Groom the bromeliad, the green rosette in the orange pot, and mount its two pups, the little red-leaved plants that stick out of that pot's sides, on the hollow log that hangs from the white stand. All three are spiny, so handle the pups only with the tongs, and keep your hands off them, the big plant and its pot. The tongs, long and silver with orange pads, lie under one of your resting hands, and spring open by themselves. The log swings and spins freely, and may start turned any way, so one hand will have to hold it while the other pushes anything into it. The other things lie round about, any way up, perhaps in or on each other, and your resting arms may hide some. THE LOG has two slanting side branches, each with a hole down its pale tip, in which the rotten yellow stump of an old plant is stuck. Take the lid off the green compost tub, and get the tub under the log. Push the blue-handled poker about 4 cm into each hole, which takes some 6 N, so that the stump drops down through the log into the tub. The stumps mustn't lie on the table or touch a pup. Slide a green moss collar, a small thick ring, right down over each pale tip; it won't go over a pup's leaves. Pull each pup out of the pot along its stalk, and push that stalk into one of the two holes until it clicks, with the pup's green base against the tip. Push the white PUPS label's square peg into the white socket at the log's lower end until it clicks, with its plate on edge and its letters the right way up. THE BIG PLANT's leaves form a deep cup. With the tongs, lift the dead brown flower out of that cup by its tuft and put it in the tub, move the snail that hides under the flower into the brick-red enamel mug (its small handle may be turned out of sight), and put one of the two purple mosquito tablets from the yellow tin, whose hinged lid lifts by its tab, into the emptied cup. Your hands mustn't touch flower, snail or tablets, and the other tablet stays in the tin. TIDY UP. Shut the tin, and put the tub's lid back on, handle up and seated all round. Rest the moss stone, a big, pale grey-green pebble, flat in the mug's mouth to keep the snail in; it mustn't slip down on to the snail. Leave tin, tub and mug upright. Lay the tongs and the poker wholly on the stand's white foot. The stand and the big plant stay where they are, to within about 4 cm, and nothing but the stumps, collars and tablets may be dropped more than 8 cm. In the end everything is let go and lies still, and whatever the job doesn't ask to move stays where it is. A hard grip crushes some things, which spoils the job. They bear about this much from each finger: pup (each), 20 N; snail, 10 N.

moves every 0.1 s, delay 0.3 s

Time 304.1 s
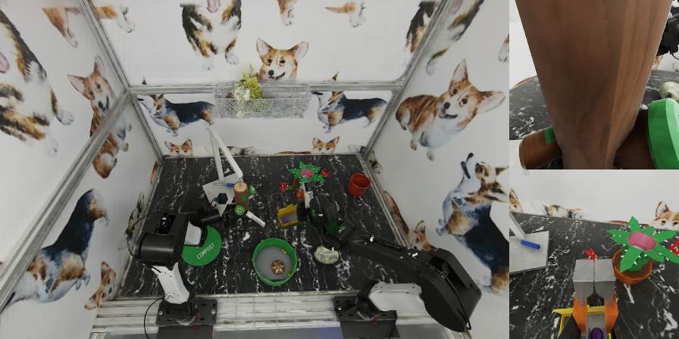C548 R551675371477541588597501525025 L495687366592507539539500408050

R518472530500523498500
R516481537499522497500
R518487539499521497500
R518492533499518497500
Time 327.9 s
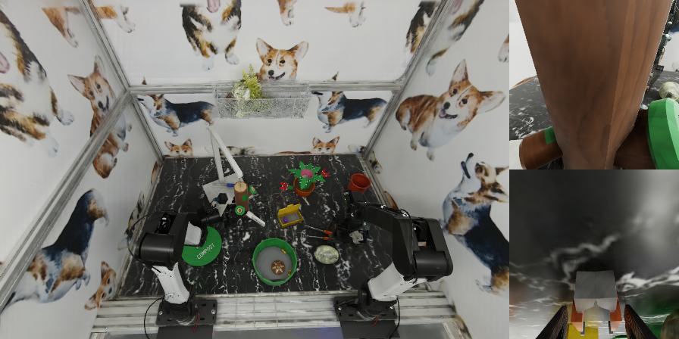C548 R584719349462592508477499403051 L495687366592507539539500408050

R508470491497498498500
R508464498501499497500
R503469503503497494500
R498476504503496492500
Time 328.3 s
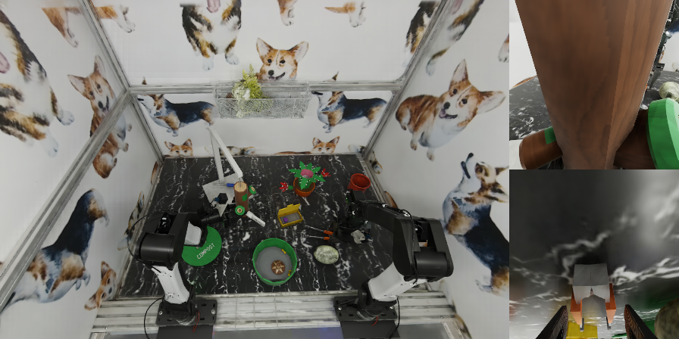C548 R585717349462592505478496403051 L495687366592507539539500408050

R490481507502492489500
R482482509502489486500
R477480515503487484500
R476482517503487483500
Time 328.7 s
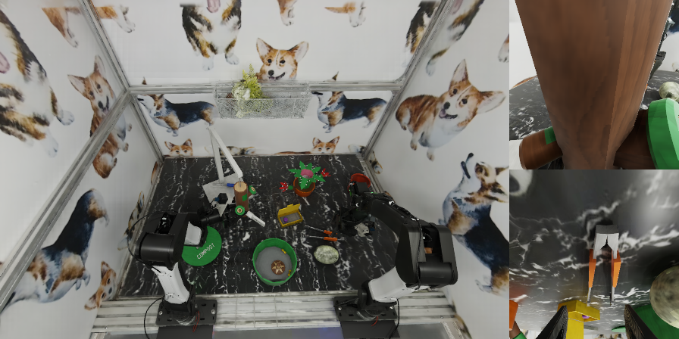C548 R585707351465593507480500402051 L495687366592507539539500408050

R485490511501491486500
R486491511502491486500
R484490513503489484500
R486491512503490487500
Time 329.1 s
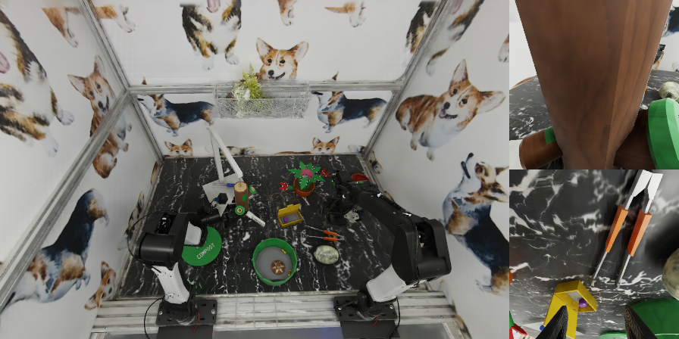C548 R576700358475596508497508400051 L495687366592507539539500408050

R482491516504489486500
R483492517504488485500
R488495514503490486500
R483496515504488486500
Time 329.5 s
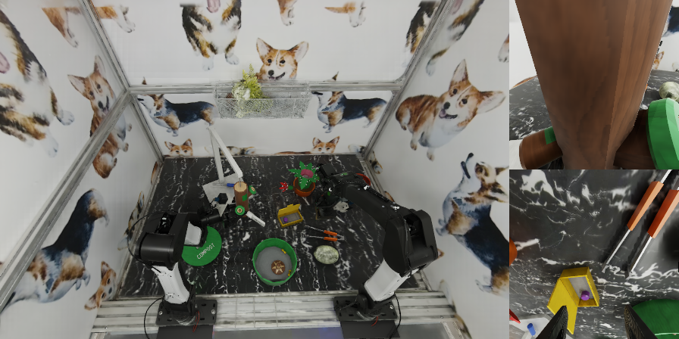C548 R568696363484598509510511401051 L495687366592507539539500408050

R482496516505487485500
R486497515504489487500
R481499516505487487500
R482499516504487486500
